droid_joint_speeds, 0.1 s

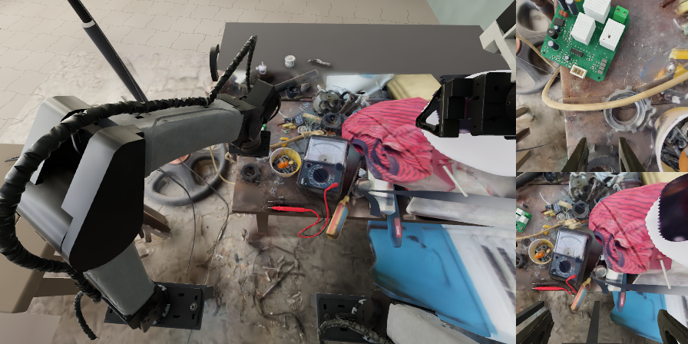R joints -12 77 98 -82 -6 -12, 279 -274 323, 49 0 -87, 1 -100 1, 93. L joints -29 113 78 -36 -9 -25, 393 42 54, 35 -1 -94, -5 -100 -1, 29. Camera 61 -4 564, 45 5 -89, 6 -100 -2

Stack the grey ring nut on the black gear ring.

[0.00, 0.00, 0.00, 0.00, 0.00, 0.00, 0.00, -0.03, 0.23, 0.03, 0.19, -0.07, -0.15, 0.70]
